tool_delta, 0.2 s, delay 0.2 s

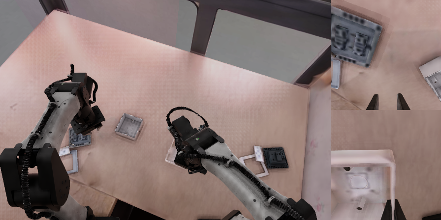R 102 742 181, 3 100 6, 93 0 -38, 3. L -244 746 301, 0 100 -3, 84 2 54, 22. Camera 839, 2 89 46, 100 -2 0

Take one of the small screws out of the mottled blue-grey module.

R462382504496494504497 L535406496496500421506
